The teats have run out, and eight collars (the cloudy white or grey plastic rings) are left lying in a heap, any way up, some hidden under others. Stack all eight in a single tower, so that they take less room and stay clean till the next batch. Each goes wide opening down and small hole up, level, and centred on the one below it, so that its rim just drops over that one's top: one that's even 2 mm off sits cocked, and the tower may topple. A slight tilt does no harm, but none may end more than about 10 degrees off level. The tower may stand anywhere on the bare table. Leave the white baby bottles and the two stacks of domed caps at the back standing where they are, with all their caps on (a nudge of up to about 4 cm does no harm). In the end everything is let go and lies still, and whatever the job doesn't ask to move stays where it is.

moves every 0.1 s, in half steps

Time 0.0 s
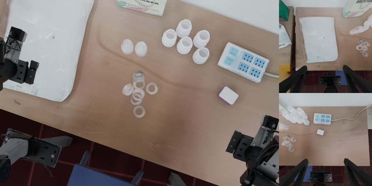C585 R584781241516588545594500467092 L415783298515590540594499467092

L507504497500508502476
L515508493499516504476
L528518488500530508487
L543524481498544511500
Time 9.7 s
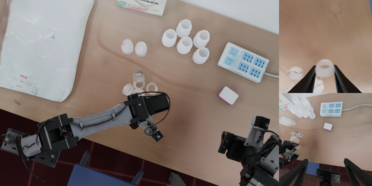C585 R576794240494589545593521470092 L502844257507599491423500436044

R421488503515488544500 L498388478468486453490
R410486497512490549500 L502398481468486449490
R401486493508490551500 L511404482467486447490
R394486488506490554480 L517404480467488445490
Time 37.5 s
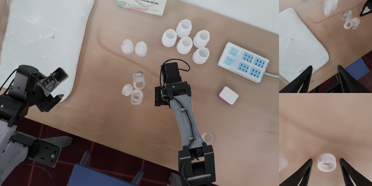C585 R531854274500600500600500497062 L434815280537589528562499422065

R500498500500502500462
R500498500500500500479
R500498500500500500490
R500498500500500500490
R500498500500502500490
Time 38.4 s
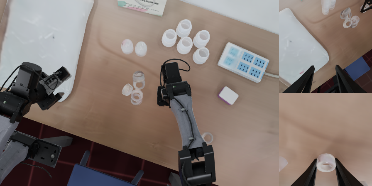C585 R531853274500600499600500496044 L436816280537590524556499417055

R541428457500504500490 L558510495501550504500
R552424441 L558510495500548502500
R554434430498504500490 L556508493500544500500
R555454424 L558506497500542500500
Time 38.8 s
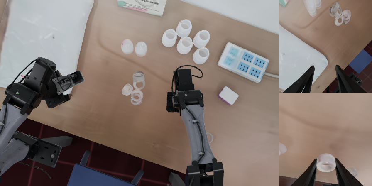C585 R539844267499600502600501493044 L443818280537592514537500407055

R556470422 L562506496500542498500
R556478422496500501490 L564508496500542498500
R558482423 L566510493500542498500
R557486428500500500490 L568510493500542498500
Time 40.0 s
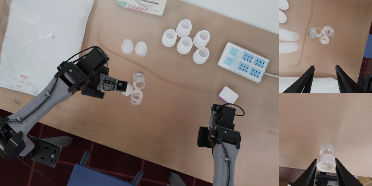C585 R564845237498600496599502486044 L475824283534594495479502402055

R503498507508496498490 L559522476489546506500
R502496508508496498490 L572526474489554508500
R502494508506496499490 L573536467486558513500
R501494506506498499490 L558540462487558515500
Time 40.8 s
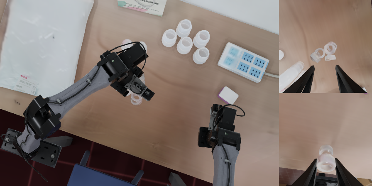C585 R564845238498600499599501487044 L497831284524596483438501422055

L505526462484532513500
L501526461485528515500
L497526462485524515500
L487522464485518515500
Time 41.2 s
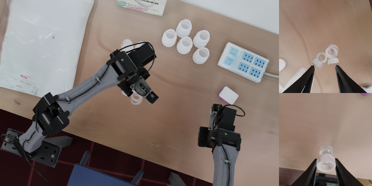C585 R564844238498600500599502487044 L501833283520596480429500429055

L485522466485516515500
L488524468485518515500
L492526469487520515500
L490526467487518515500
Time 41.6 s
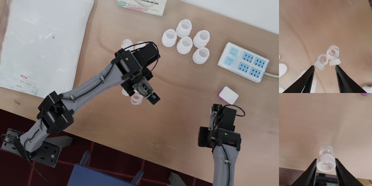C585 R564844238498600500599502487044 L503834283518596478424500434055

L481522467487512515500
L478518470487508515500
L476516472487506515500
L479516474486504513500
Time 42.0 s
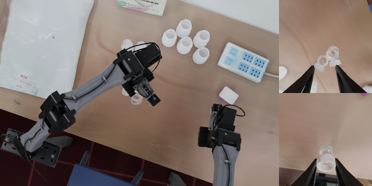C585 R564844238498600500599502487044 L503834282517596477423499437055

L479518474486504513500
L479518476488502512500
L486512478489502508500
L491506483493502505500
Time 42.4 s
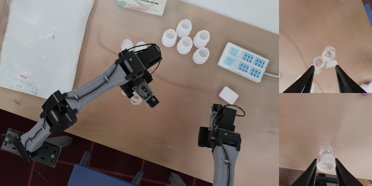C585 R564844238498600500599502487044 L501836280512596474422493438055

L494504489494500503500
L497504494
L500504498
L500504498
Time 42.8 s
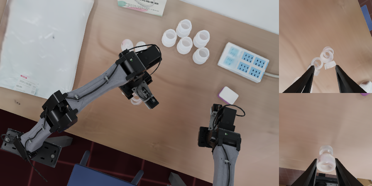C585 R564844238498600500599502487044 L500836279511595472422491438055

hold
hold
hold
hold
hold
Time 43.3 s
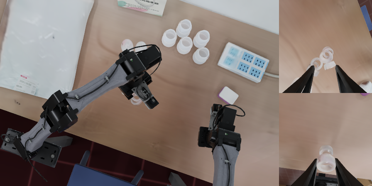C585 R564844238498600500599502487044 L500836278511595472422490438055

hold
hold
R500506500 L502512498502508498514
R500510498 L502524491504516497514
R500514498498500498490 L504534489505522495508
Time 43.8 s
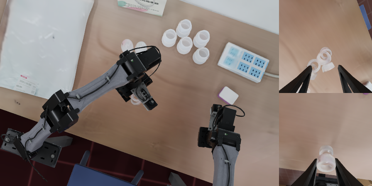C585 R564845238498600500599502487044 L499838277508595470421488440067

R500516500 L513530493509522492500
R500514502 L516522501510522490500
R500514500 L516510509512516488500
R502514500 L514510511512514489500
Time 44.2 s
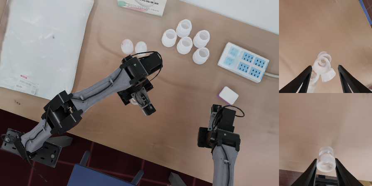C585 R564846238499600500599501487044 L499844274506595469416488447067

R502514500 L510510510511510492500
R502516498 L514506511513510491500
R500516498 L512506510511510492500
R500516498494500499490 L512504510511510492500
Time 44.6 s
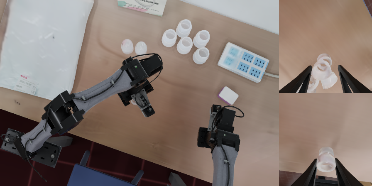C585 R564847238499600501599501487044 L499847273506595469414489450067

R500516498 L511504512511508494500
R500516498494500499490 L511500512511506494500
R502516498494500499490 L509496515511504494500
R501516496494500499490 L507496515509504494500
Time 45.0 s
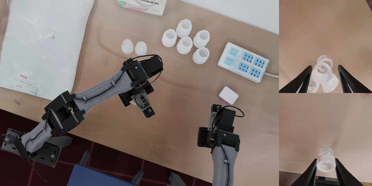C585 R564847239499600501599501487044 L500848273506595469413490451067

R501516496494500499490 L507492515509504494500
R499516494494500499490 L507492515509504494500
R501512496494500499490 L507492515509504494500
R502508498 L505492515509502496500
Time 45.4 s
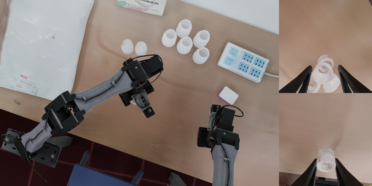C585 R564849238498600499599502487044 L500848273507595470413491452068

L504490511507502497500
L502490508506500497500
L501490506
L501490504
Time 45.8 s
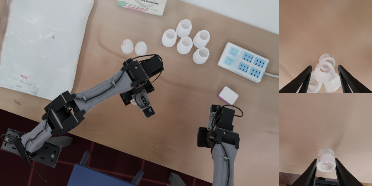C585 R564849238498600498599502487044 L500849274507596472412493452068

L500488502
L500488502
L500488500
L500492500
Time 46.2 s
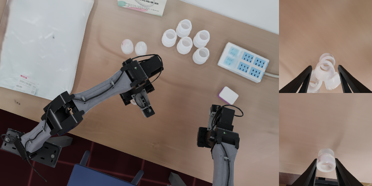C585 R564849238498600498599501487044 L500847275508596473412494452068

hold
hold
hold
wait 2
R500498502500500500517 L502502500500500502465
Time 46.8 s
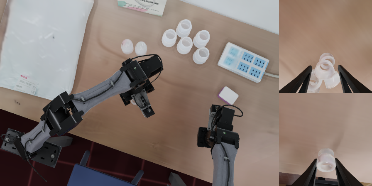C585 R564849238499600498599501488044 L500847274508596473412494452068

R500498502500500500517 L502502500500500502465
R500498502500500500512 L500500500500500500481
L500500502500500500490
L500500502500500500490
L500500500500500500490
R500486502 L502492500
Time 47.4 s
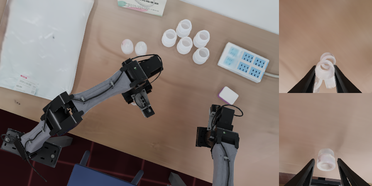C585 R564849238499600498599501488059 L500847274508596473412494452044

R500478500 L502484500
R494454499501502506500 L501460494495496495490
R484436491501502514500 L502438489490494490490
R467416488504504530500 L500416478480490479490
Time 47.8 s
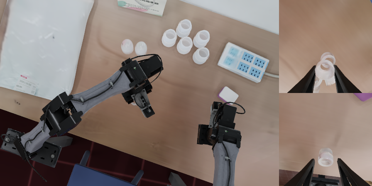C585 R564844241498600500599502488059 L501845274510596473412495452044

R454404482508506541500 L502396467470486469490
R439410479510508551500 L499398464464482464490
R426422478509506557500 L494416456458480463490
R414432478510504561500 L494436448454480464490
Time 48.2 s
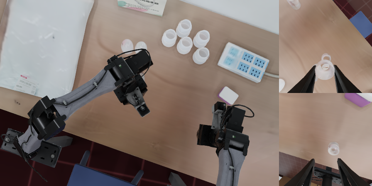C585 R560833241483598506597518484059 L500831271525590465415503447044

R411434483510504563500 L505444450456480462490
R408428487514504562513 L514436455457480457490
R407420492516506562513 L518428458458480453490
R403416494518506562507 L518420458460480451490
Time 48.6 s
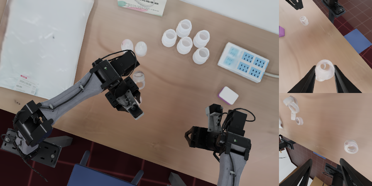C585 R549827240459591511589542483071 L497825264542577452421505439044

R401412495518508562500 L518418458460480451490
R401410495517510564500 L518414458458480451490
R397410494515508564500 L519412460458480451490
R398414491513508567500 L517412464458480451490
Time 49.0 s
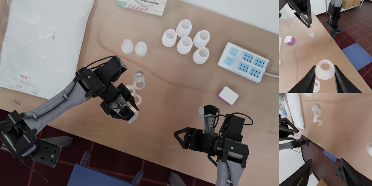C585 R537815242438575521574566486071 L497815256562557446431507428044

R398418489513508567500 L516410466459482449490
R402422490513508567500 L516408468459482449490
R407420496515508566500 L517406470461484446490
R413420505517510566500 L517402470463486446490
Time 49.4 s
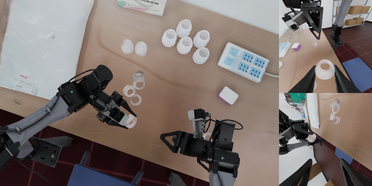C585 R523806240422556527554583485071 L496808251578535447443505418044

R416420508519508566500 L515398473465488446490
R415420512521508565500 L515394471467488445490
R418418516523506565500 L510394467467488443490
R442428515520504549500 L505406473476492452490
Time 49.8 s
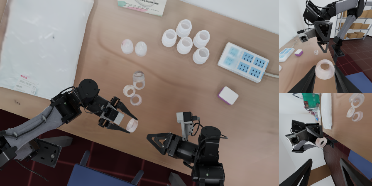C585 R511801240412534534531594486071 L497802247586513450450499413044

R451426520521502547500 L501408475478490451490
R454430517523502542500 L500412482481488453490
R453438507522500541500 L499420486483486456490
R470442504522500530500 L501442496488488468490
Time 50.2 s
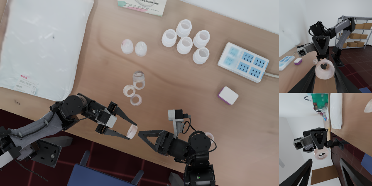C585 R503797243408517536513598486071 L497793243588494453453499412044

R479442508525504524500 L500458500489490474490
R483452507524504520500 L503470504490490478490
R478466504520504517500 L502480502490490482490
R482476503517504515500 L502482500491492483490
